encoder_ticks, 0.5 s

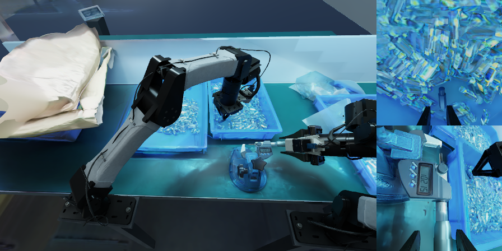R joints -10 61 23 -32 -50 -110, 203 -214 89, 35 72 -60, 82 8 57, 40. L joints -46 149 137 -76 -6 12, 364 -46 38, 11 4 -99, -84 -53 -11, 19. Camera -121 28 542, 64 9 -76, 9 -99 -4
1935,2737,2307,1686,1476,801,40,1521,3740,3611,1184,1981,2179,19

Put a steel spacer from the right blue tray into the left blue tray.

2024,3213,2749,1207,1633,907,40,1521,3740,3611,1184,1981,2179,18
